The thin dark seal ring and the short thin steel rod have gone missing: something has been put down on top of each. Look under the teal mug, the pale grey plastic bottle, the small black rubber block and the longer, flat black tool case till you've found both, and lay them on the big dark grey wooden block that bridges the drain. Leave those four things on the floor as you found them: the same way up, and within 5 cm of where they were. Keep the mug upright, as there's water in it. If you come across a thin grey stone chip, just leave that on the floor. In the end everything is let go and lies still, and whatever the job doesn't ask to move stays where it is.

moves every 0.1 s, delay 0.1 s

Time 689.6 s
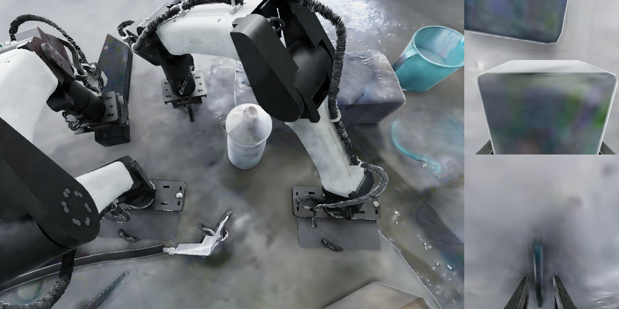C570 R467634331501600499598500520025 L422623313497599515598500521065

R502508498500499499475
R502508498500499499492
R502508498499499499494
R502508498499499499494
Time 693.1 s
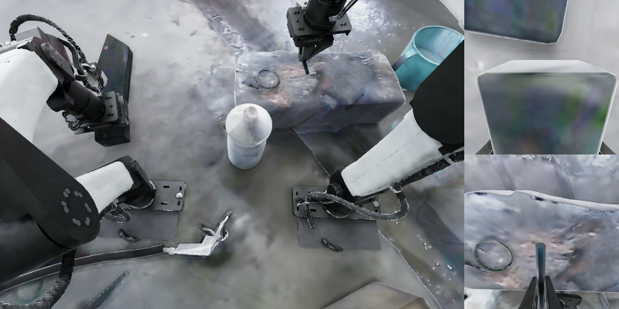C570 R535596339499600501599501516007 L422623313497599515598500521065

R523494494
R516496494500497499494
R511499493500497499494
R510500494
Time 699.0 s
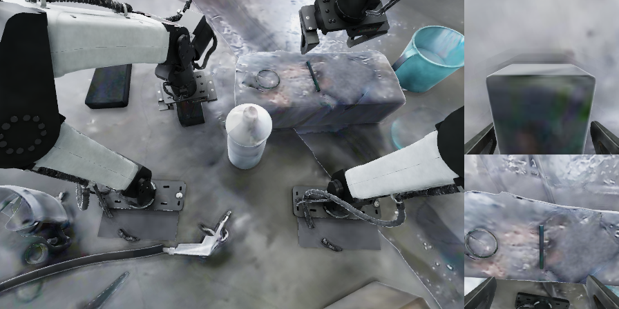C570 R543587338497599515598500518094 L466630332495599515598502522093

R499498500 L496512493498500504500
R499499501 L496511493498500504500
L496509494498500503500
L498505497
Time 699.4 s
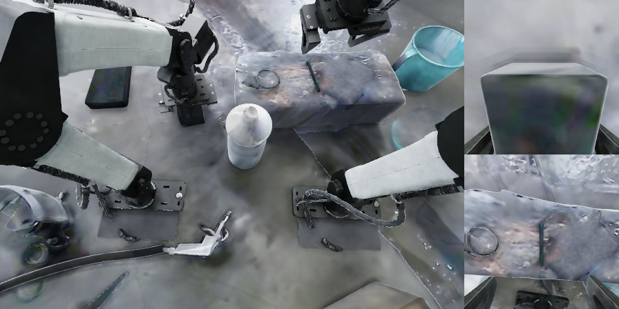C570 R543586337497599515598500518094 L466632332493599515598504522093

L499502498
L498487498
L498472499
L499471499
L500458501
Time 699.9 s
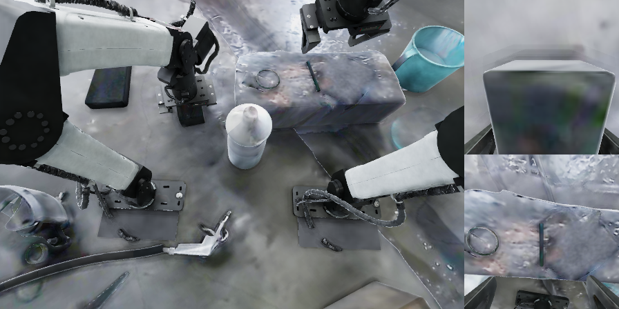C570 R543586338497599514598500518094 L465631331491599514597505522093

L499452498
L498450496
L497457494
L496463491
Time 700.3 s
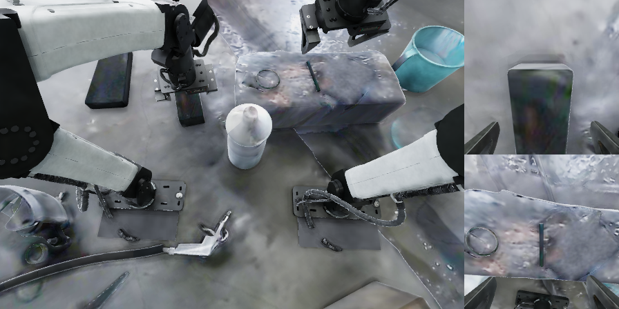C570 R543587338497599514598500518094 L466620334492598517598504522093

L495468490497500501500
L496469492
L497471493
L497473493
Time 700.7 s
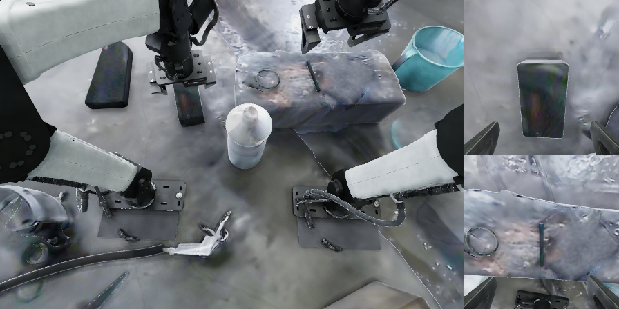C570 R543587338497599514598500518094 L466614333491599515597505522093

L497475493
L497475494
L498475495
L498475495
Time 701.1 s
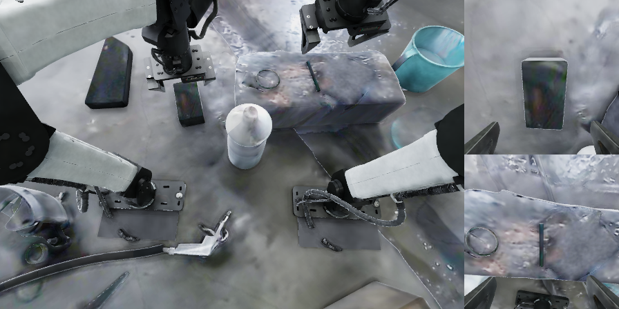C570 R543587338497599514598500518094 L466611333491599514597506522093

L498478495
L498481495
L498483495
L498484495
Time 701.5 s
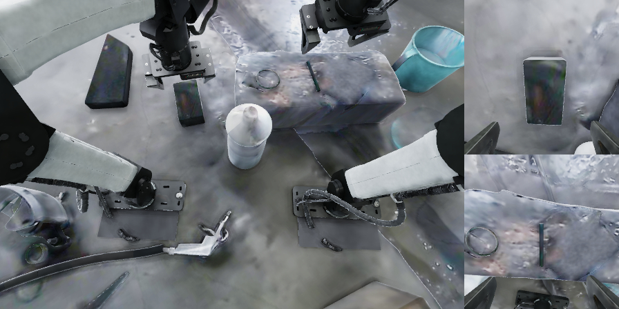C570 R543587338497599514598500518094 L466609333491599513597506522093

L498484496
L498484496
L499486497
L499492497
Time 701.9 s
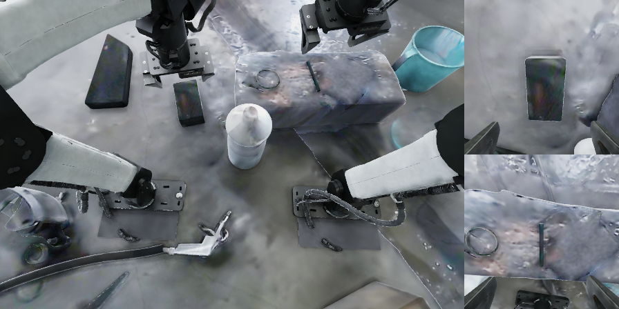C570 R543587338497599514598500518094 L466606332491599515597505522093

L499498497
L499501498
hold
hold
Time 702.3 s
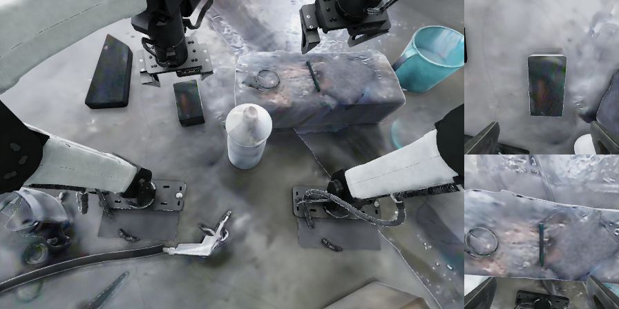C570 R543587338497599514598500518094 L465604331491599514597506522093

hold
hold
hold
hold
